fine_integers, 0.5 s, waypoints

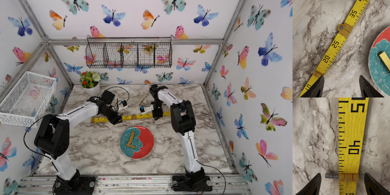R 422 -133 24, -4 9 -100, 99 12 -2, 71. L 362 112 88, 23 -33 -92, -80 -60 2, 62. Camera -121 -63 884, 63 -1 -77, -1 -100 0
42231,-13280,2394,-20258,-22841,-702,7128,36174,11198,8773,25918,-12939,5294,6247

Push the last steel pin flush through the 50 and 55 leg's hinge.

42079,-13336,1758,-20294,-22805,-634,7210,36169,11189,8772,25891,-12959,5299,6244
